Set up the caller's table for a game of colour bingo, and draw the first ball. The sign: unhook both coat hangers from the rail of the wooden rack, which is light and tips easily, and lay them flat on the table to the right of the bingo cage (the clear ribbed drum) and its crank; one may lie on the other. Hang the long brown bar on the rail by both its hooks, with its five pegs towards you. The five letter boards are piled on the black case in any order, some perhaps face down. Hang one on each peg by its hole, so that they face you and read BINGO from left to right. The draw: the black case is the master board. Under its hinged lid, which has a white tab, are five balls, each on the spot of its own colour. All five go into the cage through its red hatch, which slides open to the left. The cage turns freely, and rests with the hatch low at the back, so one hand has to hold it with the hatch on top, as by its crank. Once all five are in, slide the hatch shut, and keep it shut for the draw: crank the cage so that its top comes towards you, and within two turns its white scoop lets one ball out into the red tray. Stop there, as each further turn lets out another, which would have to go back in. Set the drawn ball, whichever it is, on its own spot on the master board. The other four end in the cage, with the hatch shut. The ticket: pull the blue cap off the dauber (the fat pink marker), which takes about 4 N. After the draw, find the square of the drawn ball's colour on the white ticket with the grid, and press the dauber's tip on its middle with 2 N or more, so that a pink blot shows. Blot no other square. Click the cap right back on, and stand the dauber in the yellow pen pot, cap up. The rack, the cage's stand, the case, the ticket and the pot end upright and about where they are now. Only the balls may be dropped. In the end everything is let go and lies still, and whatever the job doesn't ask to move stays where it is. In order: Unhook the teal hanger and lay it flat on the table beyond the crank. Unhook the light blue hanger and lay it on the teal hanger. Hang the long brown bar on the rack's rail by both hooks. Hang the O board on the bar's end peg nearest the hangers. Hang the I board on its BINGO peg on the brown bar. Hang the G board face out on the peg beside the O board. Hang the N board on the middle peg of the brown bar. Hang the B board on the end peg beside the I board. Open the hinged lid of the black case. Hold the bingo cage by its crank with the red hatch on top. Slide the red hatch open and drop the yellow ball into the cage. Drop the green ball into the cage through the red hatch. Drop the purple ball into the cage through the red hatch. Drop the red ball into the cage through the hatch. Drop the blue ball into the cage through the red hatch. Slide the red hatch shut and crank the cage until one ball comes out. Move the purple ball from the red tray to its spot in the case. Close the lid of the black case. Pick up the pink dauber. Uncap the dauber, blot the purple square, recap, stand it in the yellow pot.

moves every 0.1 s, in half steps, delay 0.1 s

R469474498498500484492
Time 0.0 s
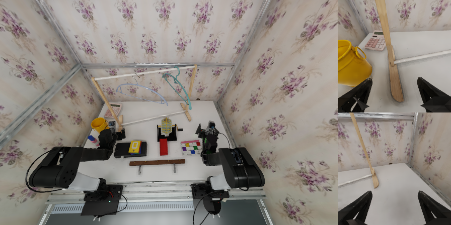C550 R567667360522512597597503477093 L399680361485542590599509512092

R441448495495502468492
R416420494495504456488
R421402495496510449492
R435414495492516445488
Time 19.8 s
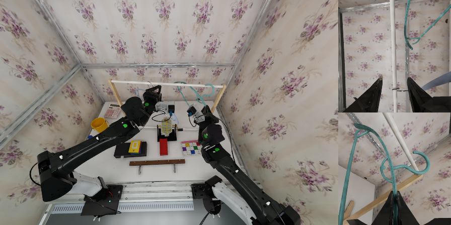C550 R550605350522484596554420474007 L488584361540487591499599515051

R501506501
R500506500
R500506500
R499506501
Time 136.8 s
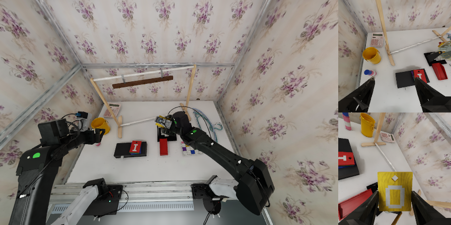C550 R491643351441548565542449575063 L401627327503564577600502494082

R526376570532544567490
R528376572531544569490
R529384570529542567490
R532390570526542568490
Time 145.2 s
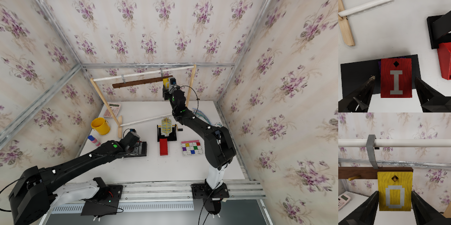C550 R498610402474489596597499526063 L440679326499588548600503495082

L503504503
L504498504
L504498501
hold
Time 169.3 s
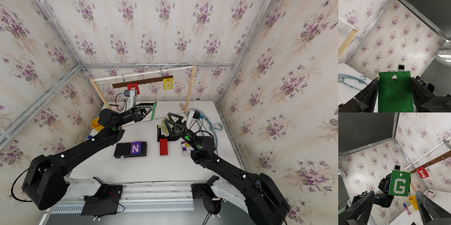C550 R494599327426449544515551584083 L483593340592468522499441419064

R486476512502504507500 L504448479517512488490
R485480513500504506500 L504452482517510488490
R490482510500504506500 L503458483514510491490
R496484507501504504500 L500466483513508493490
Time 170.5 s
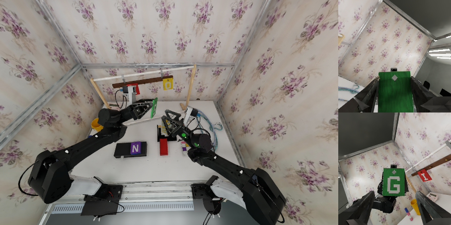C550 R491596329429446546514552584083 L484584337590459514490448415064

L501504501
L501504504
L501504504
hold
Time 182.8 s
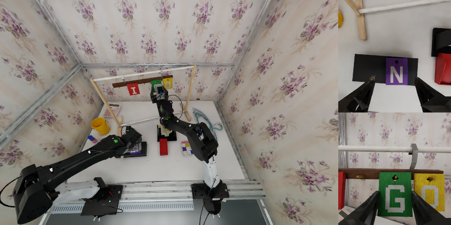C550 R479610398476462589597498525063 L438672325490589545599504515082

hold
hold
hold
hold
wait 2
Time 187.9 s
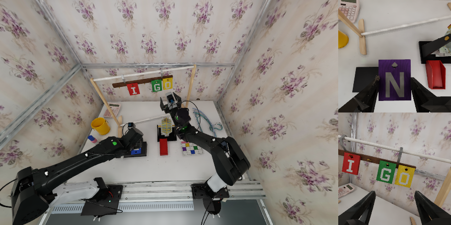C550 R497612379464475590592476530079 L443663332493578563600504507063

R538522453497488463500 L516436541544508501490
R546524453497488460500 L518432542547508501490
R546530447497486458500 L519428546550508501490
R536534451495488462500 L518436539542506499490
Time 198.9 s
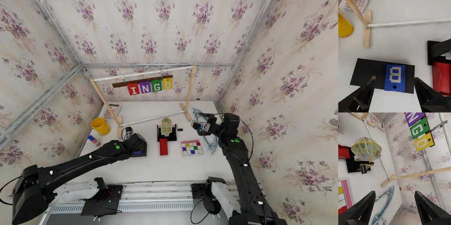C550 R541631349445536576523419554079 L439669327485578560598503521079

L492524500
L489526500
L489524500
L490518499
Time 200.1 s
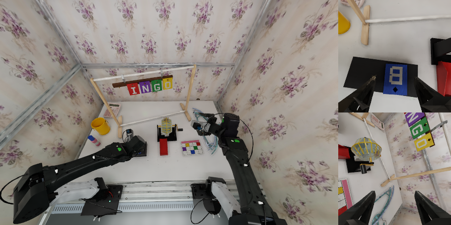C550 R541631349445536576523419554079 L439674327485578560598502521079

L494496503
L497496503
hold
hold
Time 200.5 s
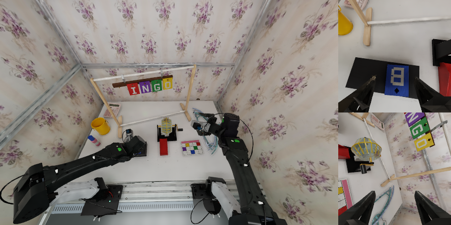C550 R541631349445536576523419554079 L438674327483577561597504522079

hold
hold
R476508496494508506500 L482476499501506499500
R455516492490516510500 L465454499504510499500
R438524487485522513500 L448434496507514498500
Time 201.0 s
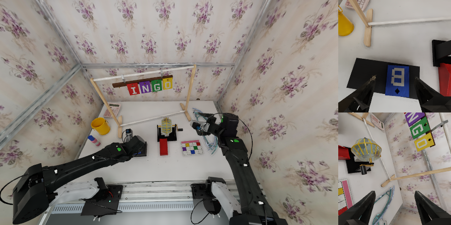C550 R540631349446536576523420555079 L438674327483577562597504522079

R465526491486524512500 L460448492503514500500
R473528496483530512500 L460458489497518506500
R472532498482534513500 L459460488496520507500
R455536492480534514500 L452446489497522506500
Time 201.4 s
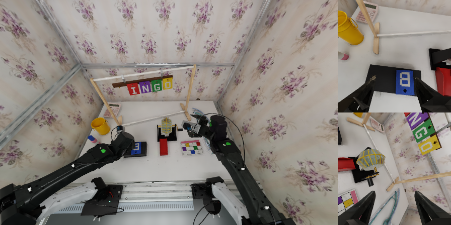C550 R529633346448538576530424558079 L430663328486572568598500520079

R472530495486530512500 L469448492499522501500
R480528500486534512500 L474442495500524500500
R473532502485536513500 L474440495500526500500
R458538498482536513500 L465428496503526500500
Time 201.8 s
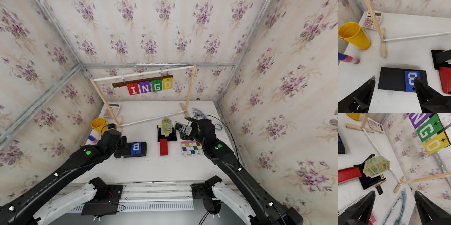C550 R518636343453542578540431561079 L419655328487571569599503516079

R470532499486530512500 L479436496504524499500
R477526503487534513500 L482436496504528499500
R472518503489536514500 L480438495503530497500
R453518499486536517500 L467424496506528497500
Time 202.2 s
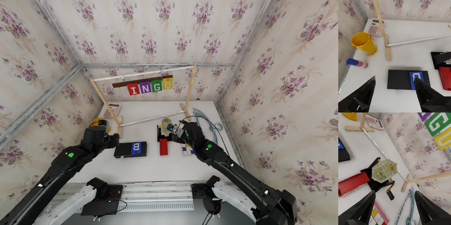C550 R510643341460548578549439562079 L411646327489570571599503512079

R465508502490530516500 L487436496506528497500
R470502505490532516500 L493432496508534497500
R467506502490534516500 L490432496508534497500
R450514496486534514500 L475418498511534497500
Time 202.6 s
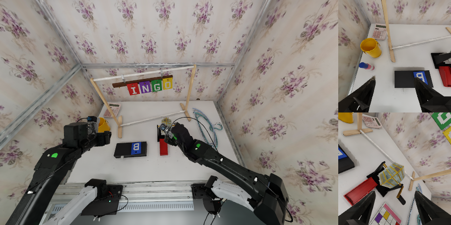C550 R501645339465551579559447560079 L403637327492568573600504508079

R467518496487528510500 L492430500511532497500
R467522496486532512500 L517458503507532496500
R462522493485536513500 L535482501504530496500
R450522491485534513500 L533484501504522496500
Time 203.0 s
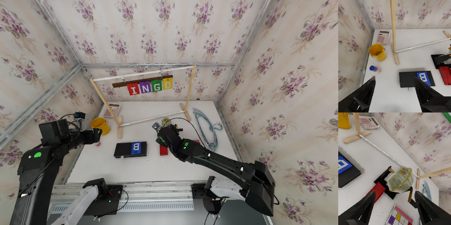C550 R491648338471554579569455557079 L397629327495566575600504503079

R446528489482534513500 L525480502507518496500
R452532489480538514500 L521478504507514496500
R456530491482536513500 L520478505507512496500
R453534488482536513500 L517480505507510496500
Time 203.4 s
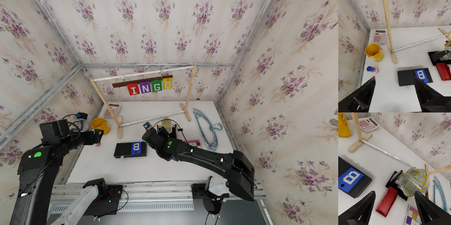C550 R478652335476560577579466551079 L399629327499567574600504498079

R452536487480538512500 L510486504506506497500
R456534488482536510500 L506494503
R455536486480534509500 L503496503
R456540485479536507500 L500496503
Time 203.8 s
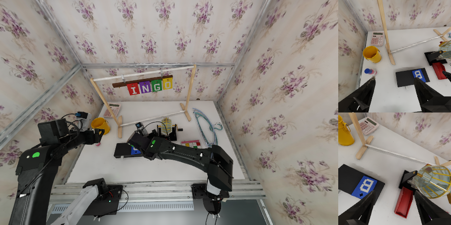C550 R467655333480564574587478544079 L401628327503565576600502494079

R459536488482534504500 L497496503
R457542484482534504500 L496496501
R460546481480534503500 L499496501
R466544484480530503500
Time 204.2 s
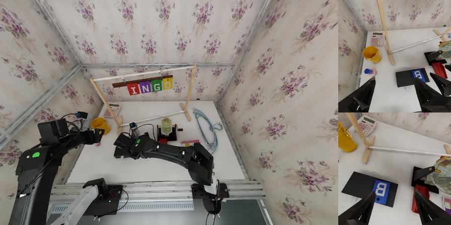C550 R453659330484570569595491531079 L401627327503565576600502494079

R471554483480528500500
R483564483482524496500
R487564485484520496500
R503566486489514492500
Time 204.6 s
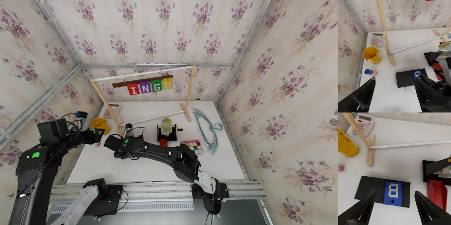C550 R443664328488575565598500519079 L401627327503565576600502494079

R513560490493508490500
R517550494496504490500
R517550497497502489500
R517550497497502489500
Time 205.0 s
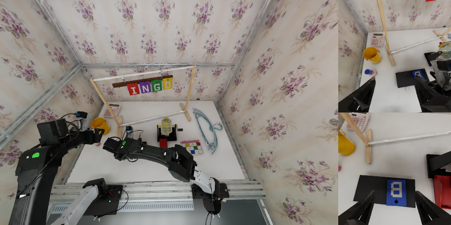C550 R442670327490577563599501515079 L401627327503564576600502494079

R514546497497502489500
R514548497497502489500
R516552498497500489500
R517552497498500487500
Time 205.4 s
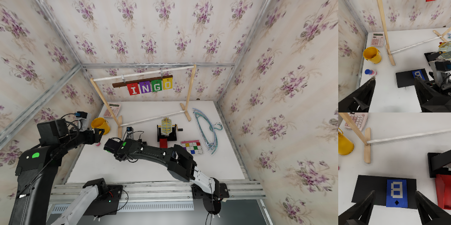C550 R442672327489577563599502514079 L401627327503564576600502494079

R517546497498500487500
R516534498498500487500
R516532498498500487500
R518532498498500487500
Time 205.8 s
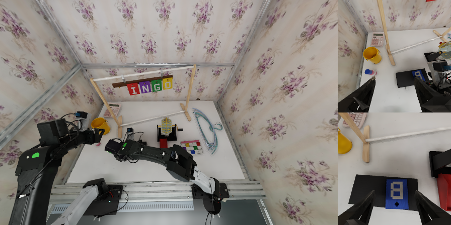C550 R442674327490577563599502514079 L401627327503564576600502494079

R517532497498500487500
R517530497498500487500
R513522498498500490500
R511510500500500494500
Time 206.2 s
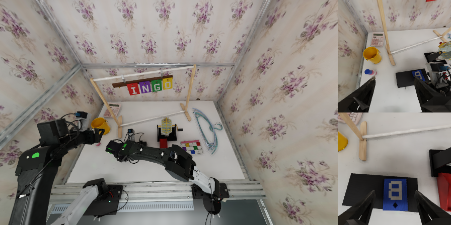C550 R443677327492578562599499514079 L401627327503564576600502494079

R508500500
R506496500
R501490501
R501490501
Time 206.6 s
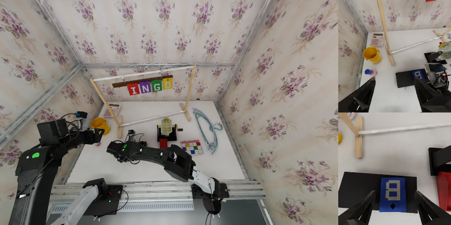C550 R444679326494578562599497514079 L401627327503564576600502494079

R501490501
R501490501
R501490501
R500488503
R499488501
R499488501
R499488501
R499490501
R499490501
R499490501
R497490500
R499492501
R499494501
hold
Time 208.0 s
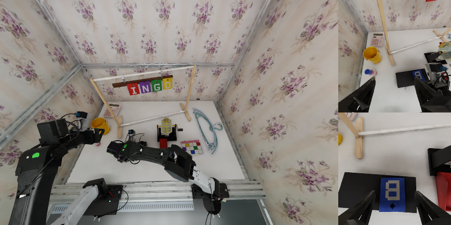C550 R445679326494578562599497514079 L401627327503564576600502494079

hold
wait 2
R527488504504494496500
R554476508508486491500
R575464512511482489500
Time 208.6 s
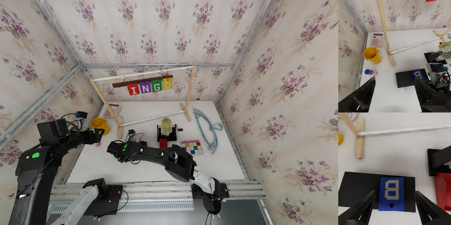C550 R447678326494578562599495516079 L401627327503564576600502494079

R551466516511484494500
R548468525513484496500 L520518500497498500500
R555478523513482493500 L541536498494494500500
R572482520513480487500 L557556499492490500500
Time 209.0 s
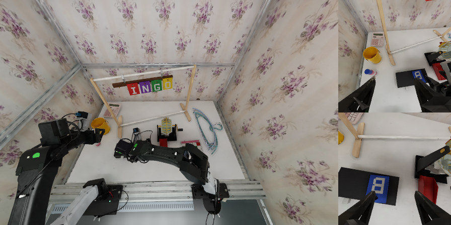C550 R458671327491575566597490524079 L403628327504565576600502493079

R550482518511484491500 L530550501492482500500
R546474522514482494500 L520546505494474500500
R550476521515480493500 L520546508494472500500
R570478520514478488500 L538558507492474500500
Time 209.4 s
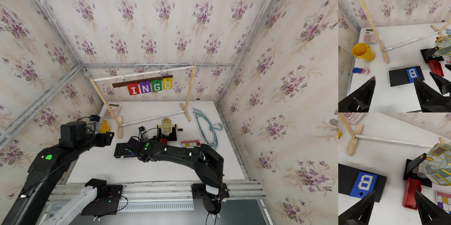C550 R467666328489572568594485531079 L412634326504568573600502493079

R548480519511484491500 L523548508494476500500
R543476519513482493500 L521550510494472500500
R546480519514478491500 L528552508496472501500
R564484517514476486500 L543560505493476502500
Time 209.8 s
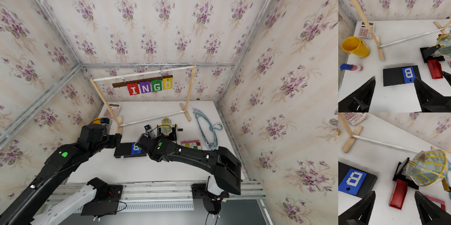C550 R479661331486568572589477538079 L421642326501571570600501498079

R565474522515474487500 L545568505492474503500
R555470520517470488500 L541568506493472502500
R550476518515468487500 L541564506496472501500
R550480518515464484500 L534568505496474501500
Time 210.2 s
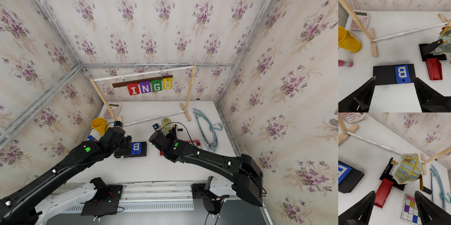C550 R494655334485562577583466544079 L432652326496576565600502503079

R550478518517462486500 L527570504499476501500
R540480516515464487500 L516564504499478501500
R537478516517462486500 L503572503500484503500
R537476519518458484500 L493576504503486503500
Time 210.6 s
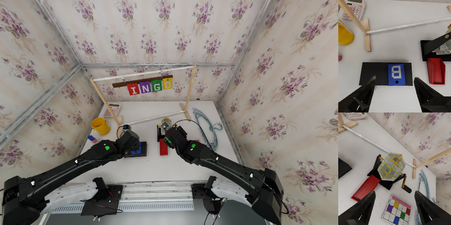C550 R506649337480556580574456550079 L439662326492578562599502510079

R530484515515462487500 L487570502501490504500
R531478517518458487500 L490544504501494504500
R529476517520454486500 L493518507503496503500
R521482515518458487500 L490508504504496504500
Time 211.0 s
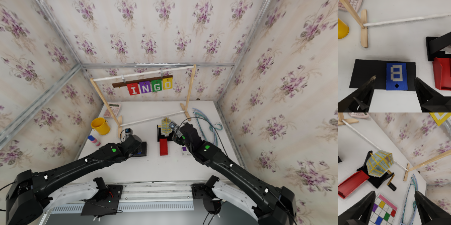C550 R517644340475551582564445554079 L439671326491578562599501513079

R523478514520454486500 L486512500502496507500
R523476514521450484500 L483514497500496508500
R517480514518454487500 L482516496499496510500
R517478511520452488500 L483514495497496509500
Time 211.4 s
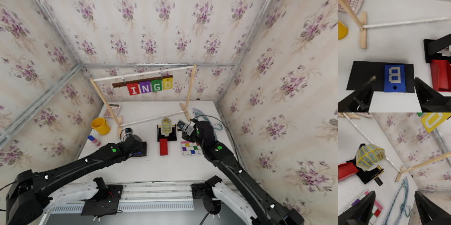C550 R529640344470546583553435555079 L439671327491577563599500514079

R509478508520450488500 L489508497499498507500
R513474510521452490500 L491506497
R496476504517460494500 L493504496
R487474504517460497500 L496504496
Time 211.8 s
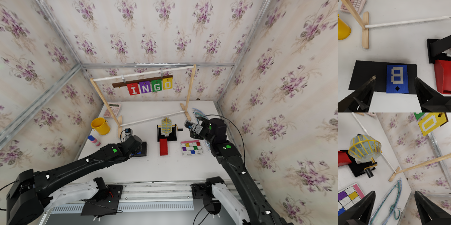C550 R537638346463543582540428556079 L438671327489577563599502515079

R489472506516464498500 L497502497
R497470511516468498500
R497474511513472498500
R492478509511472500500
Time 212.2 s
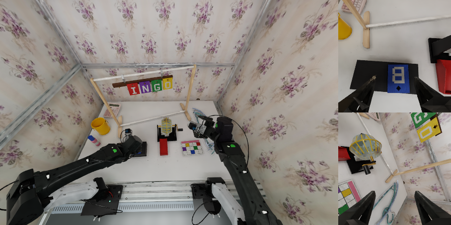C550 R540635347456540581532423555079 L437672327488577563599503515079

R492482506508474500500
R493484507507476501500
R496486507506478503500
R494488506504480504500
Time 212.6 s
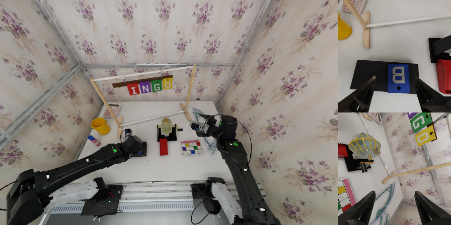C550 R541632348452537580526420553079 L437672326488577562599504515079

R490492504501482504500
R485494504500484506500
R485496504500486506500
R487498504499488507500
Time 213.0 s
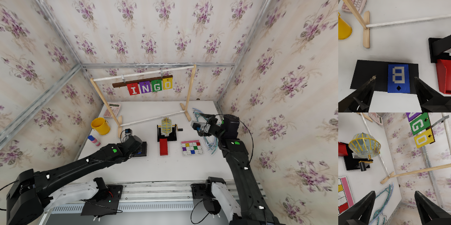C550 R542631348450537579523418553079 L437672326488577562599504515079

R487498504499488507500
R487498504499490507500
R489498503500490506500
R492494503501494504500
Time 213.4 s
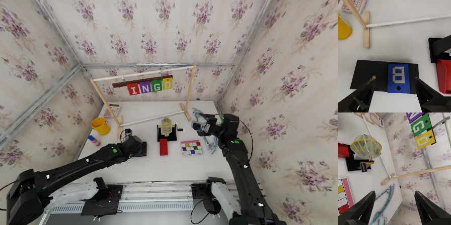C550 R541632348448537577523419554079 L437672326488577562599504515079

R494492503
R497492503
R500494503
hold
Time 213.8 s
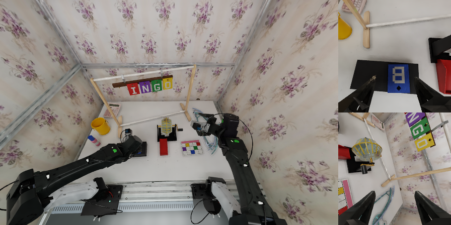C550 R540631348445536576523419555079 L437672326488577562599504515079

hold
hold
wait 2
L507520501
L511538503
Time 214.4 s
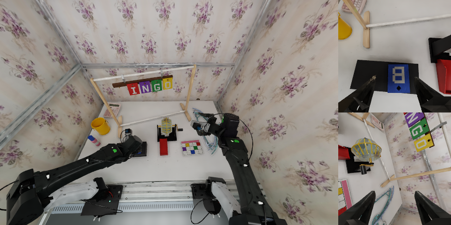C550 R540631349445535576523419554079 L437672326488577562599504515079

L513540501
L516534504
L519522510506500491500
L517520511506500491500
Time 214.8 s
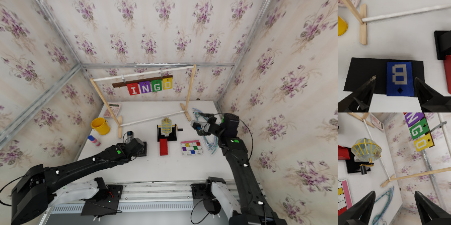C550 R540631349445535576523419554079 L438679326486578561599507514079

L514518508504498493500
L513514507504498493500
L510514507504498493500
L509514506503498494500
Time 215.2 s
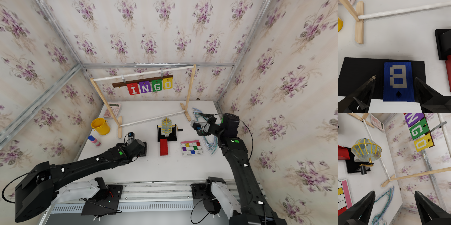C550 R540631349445535576523419554079 L438682326487578561599506514079

L509516506
L509512506
L509508506503500494500
L509502506503500494500
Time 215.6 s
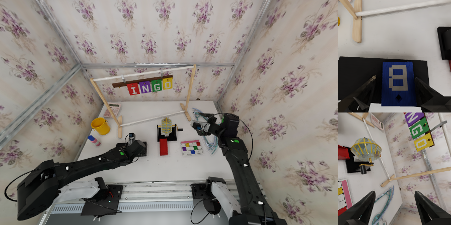C550 R540631349445535576523419554079 L439685326487578561599506514079

L507498504
L507498504
L506500503
L506500503
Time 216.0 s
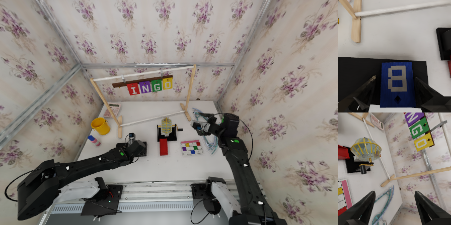C550 R540631349446535576523419554079 L439685327488577562599504514079

hold
hold
hold
hold
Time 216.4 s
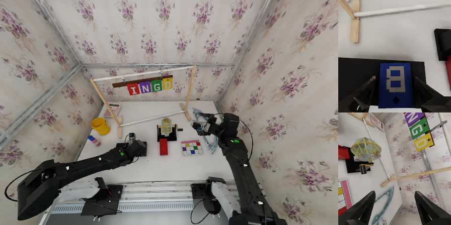C550 R540631349446535576523419554079 L440685327489577562599503514079

hold
L499500499500498500476
L499500499500498500476
L499500499500498500487
L499500499501500501493
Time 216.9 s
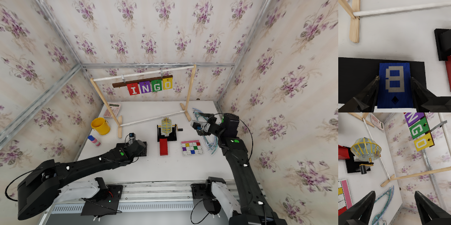C550 R540631349446535576523419554079 L440685327489577562599503514063

L499500499501500501493
L499500499501500501493
L499478499
L499456499
L507428496
L518400496501498499490
L544420484504496499490
